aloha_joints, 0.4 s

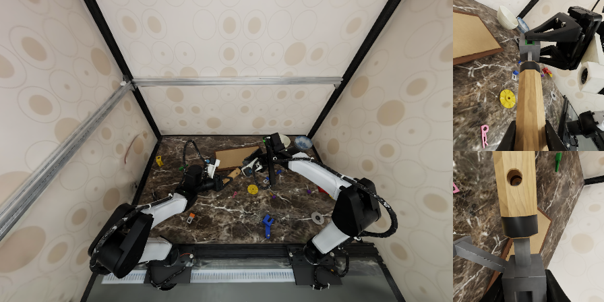R joints 26 99 78 -31 -22 -102, 379 -52 176, 35 59 -73, 58 47 66, 35. L joints -25 82 30 29 40 -35, 289 50 166, 37 -89 -27, -52 -44 73, 28. Camera -55 64 799, 63 -1 -77, -1 -100 0
[-0.440, 1.424, 0.529, 0.514, 0.703, -0.606, 0.29, 0.449, 1.720, 1.356, -0.546, -0.384, -1.778, 0.37]

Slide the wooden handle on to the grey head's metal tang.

[-0.446, 1.452, 0.548, 0.533, 0.698, -0.610, 0.00, 0.449, 1.720, 1.356, -0.546, -0.384, -1.778, 0.00]
